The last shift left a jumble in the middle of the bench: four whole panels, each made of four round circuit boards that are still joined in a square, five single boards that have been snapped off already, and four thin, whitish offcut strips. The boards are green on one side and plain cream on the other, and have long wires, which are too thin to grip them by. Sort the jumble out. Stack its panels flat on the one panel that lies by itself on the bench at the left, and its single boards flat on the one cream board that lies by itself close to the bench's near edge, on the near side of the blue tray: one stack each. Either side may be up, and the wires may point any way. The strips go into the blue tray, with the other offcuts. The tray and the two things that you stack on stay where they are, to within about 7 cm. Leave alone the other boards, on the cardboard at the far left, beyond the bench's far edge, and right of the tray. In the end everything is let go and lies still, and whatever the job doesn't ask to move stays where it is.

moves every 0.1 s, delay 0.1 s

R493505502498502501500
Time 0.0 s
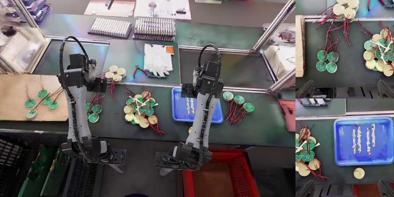C560 R559671356501590543600502493093 L438669363504589546600499493093

R486510505497505503500
R468524511493511506486
R453535517490517508486
R442543523487523509480
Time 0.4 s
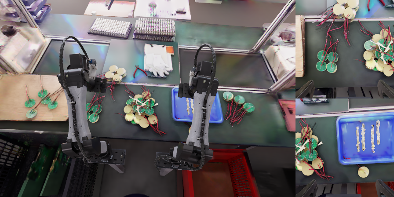C560 R552675357500592538599504490083 L438669363504589546600499493093

R440545527487529508487
R440545528487532507482
R439546528488534506488
R438544527488534505482
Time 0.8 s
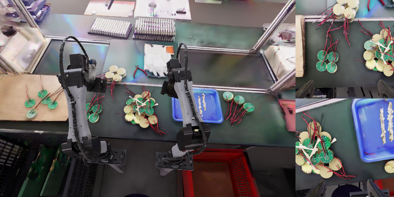C560 R530692365498598520596508472059 L438669363504589546600499493093

R436540529489533505488
R441534528492531504485
R446530523492529504491
R460521515494523503492
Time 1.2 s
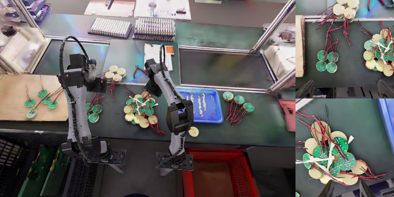C560 R511707374499600506585504447038 L438669363504589546600499493093

R471513509495518503500
R485504502497512502500
R493499499498507501500
R496498498498504500500
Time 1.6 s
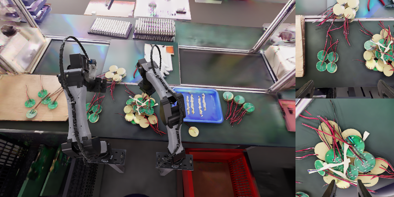C560 R503712378497600503575504434032 L438669363504589546600499493093

R496499497
R496500497
R497501496
R497501497
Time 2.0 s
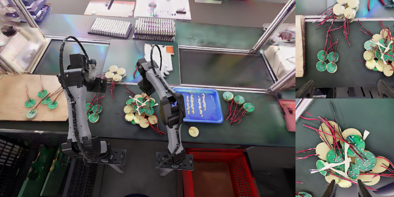C560 R502712378497600502573504432032 L438669363504589546600499493093

R498500498
hold
hold
hold
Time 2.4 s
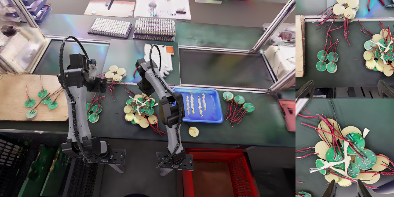C560 R501712378497600501573503432032 L438669363504589546600499493093

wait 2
R501508501
R501515502
R503534502499500499500
R504548503498499498500
R503550505
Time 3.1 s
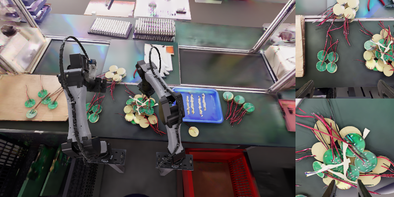C560 R502717377498600499573501432032 L438669363504589546600499493093

R502546507
R502533508
R502522508503500500500
R502516507
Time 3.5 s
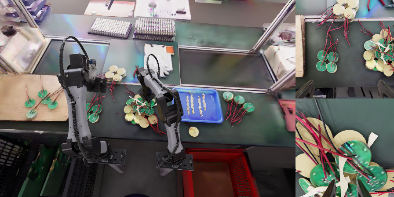C560 R502730377499600496573498432032 L438669363504589546600499493093

R503515505
R505513502
R506510501
R506507500
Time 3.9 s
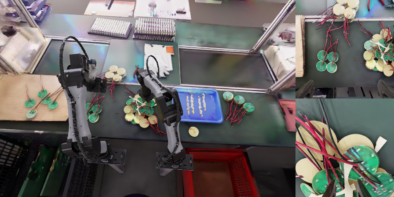C560 R501733378498600499573500432032 L438669363504589546600499493093

R506506499
R506506499
R507506499
R506505499
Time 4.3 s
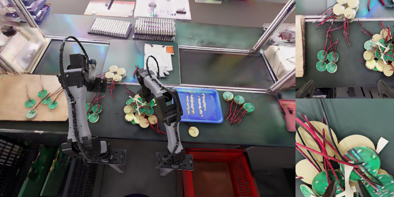C560 R501733378498600498573500432032 L438669363504589546600499493093

R504503500
R502501501
R502499501
hold
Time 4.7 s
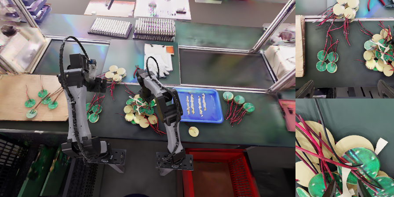C560 R502735378499600498573499432032 L438669363504589546600499493093

hold
hold
hold
R500499500500500500468
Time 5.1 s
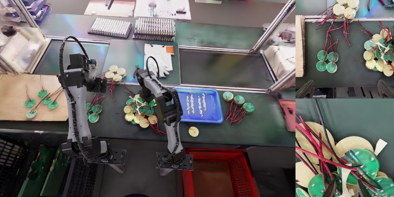C560 R502735378500600498574499432032 L438669363504589546600499493093

R500498500500500500468
R500498500500500500488
R500498500500500500490
R500491501500500500490
R499484501500500501490
R507471501501500500490
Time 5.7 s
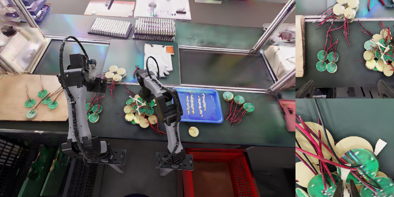C560 R502734378500600498574499432011 L438669363504589546600499493093

R515461501503500499490
R540461499503500499490
R561461497505501499490
R577468496506500498490
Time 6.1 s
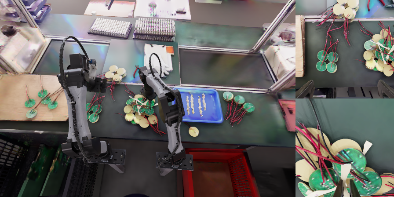C560 R508728378501600498573498432011 L438669363504589546600499493093

R582479493505499496490
R578488494505497496490
R574492496505496497490
R574492499506495497490
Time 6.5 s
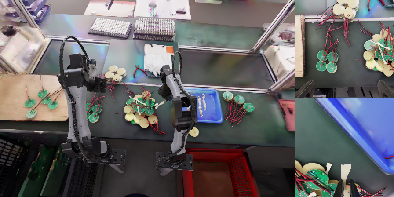C560 R536723374504600500570497428011 L438669363504589546600499493093

R574491502508495497490
R568495502508494497490
R561499502508494497490
R540512504507494497490
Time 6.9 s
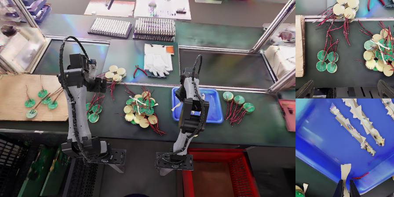C560 R561723371506600502569498427011 L438669363504589546600499493093

R523522506506494498490
R508527508506495499490
R502529511506496499490
R500526512506497500490
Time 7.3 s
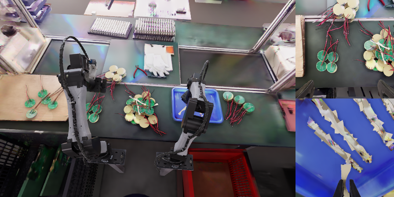C560 R569731369508600504571498430011 L438669363504589546600499493093

R500523511505498500490
R499513510504499500490
R499506510504499500490
R499502508503499500490
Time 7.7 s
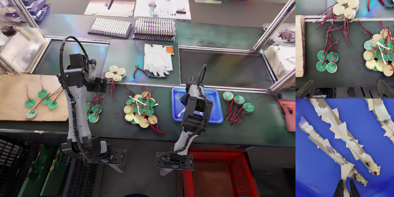C560 R569737370508599506572498431011 L438669363504589546600499493093

R499502506
R498502505
R498502504
R498501503
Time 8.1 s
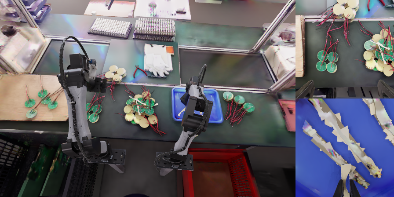C560 R570737371509599508572499431011 L438669363504589546600499493093

R499500502
hold
hold
hold
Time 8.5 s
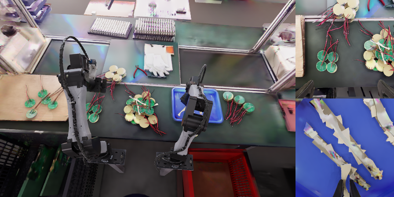C560 R570738372509599508572499431011 L438669363504589546600499493093

hold
R499499500500500501520
R499498500500500501520
R498489500500500501515
R498480499
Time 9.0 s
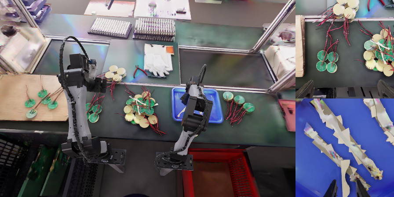C560 R570738372509599508572499431030 L438669363504589546600499493093

R498458500500491500500
R498437501500481500500
R475432503500466500500
R452436500499455500500
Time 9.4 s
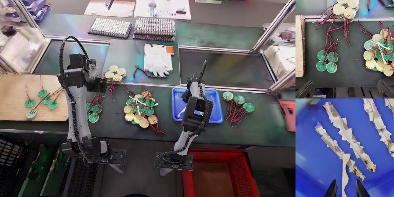C560 R570729373508599508579499438030 L438669363504589546600499493093

R426457496497450500500
R414473494496449500500
R414482495497452500500
R418482499499454500500
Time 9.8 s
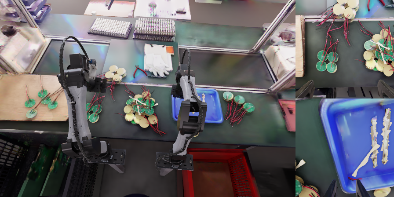C560 R547718376504600508599497484030 L438669363504589546600499493093

R419481504501455500500
R419485505500455500500
R418490503499455500500
R419492502499455499500
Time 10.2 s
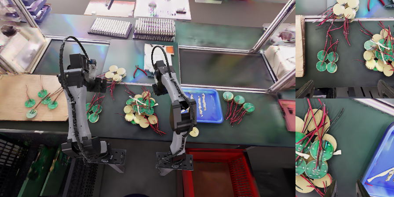C560 R520713380500599511594497533030 L438669363504589546600499493093

R420491502500456499500
R420490501501456499500
R431490500501460499500
R441492498500464499500
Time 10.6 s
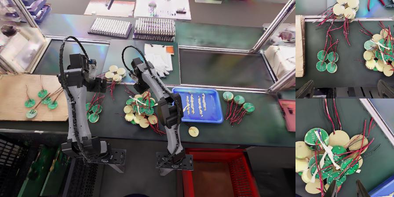C560 R492711384496599512570494571030 L438669363504589546600499493093

R461494496499474499500
R475495495498481499500
R489497492497489498500
R495497493498493499500
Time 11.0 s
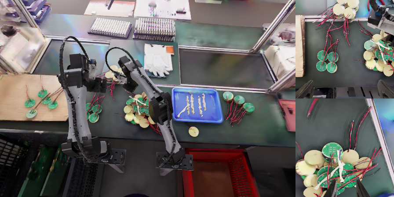C560 R479710386493599512549492587030 L438669363504589546600499493093

R498498492498496500500
R498498494498498500500
R497498494
R497498494
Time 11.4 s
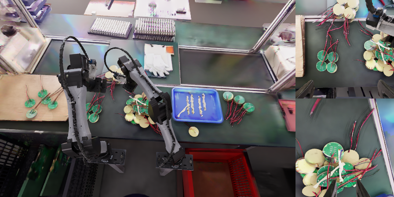C560 R478710385494599511546493589030 L438669363504589546600499493093

R497497496
R497498498
R498498499
hold
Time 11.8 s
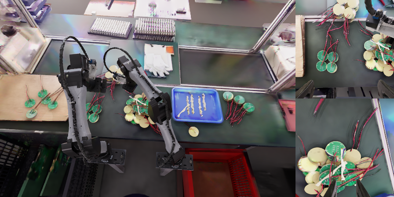C560 R478709384493599510545494589030 L438669363504589546600499493093

hold
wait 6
R500508501499500499500
R499516501497500498500
R499535501493501495500
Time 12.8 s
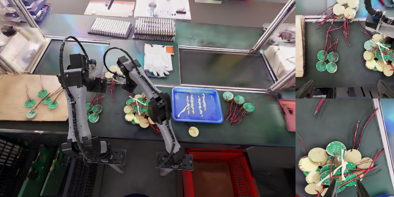C560 R478710384494599509545495589030 L438669363504589546600499493093

R498550501490502493500
R499552501491502493500
R499545500493502495500
R500528500497502498500
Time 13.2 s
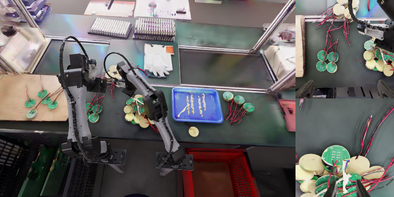C560 R477725384501600499544501590030 L438669363504589546600499493093

R500519500
R501516500
R501514500
R500509500
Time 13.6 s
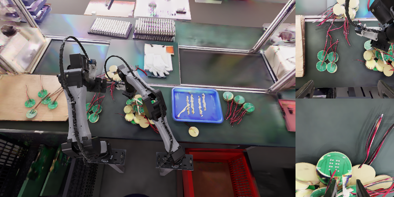C560 R477731384502600497545502590030 L438669363504589546600499493093

R501505500
R501502500
R502502498
R502502498
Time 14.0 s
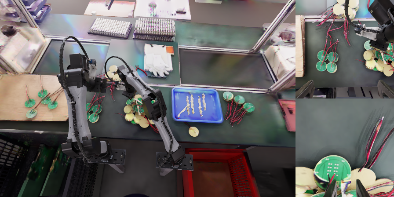C560 R477733385501600498545501590030 L438669363504589546600499493093

R502502498
R502501498
R502500498
hold
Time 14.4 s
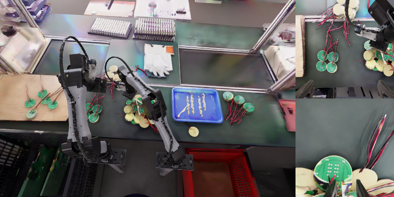C560 R477734384502600497546502589030 L438669363504589546600499493093

R500497500
R499495501
R499495502
R500495502
R500495502
R499495501
R500496501
R500496501
R499496501
R500496501
R500496501
R499496501
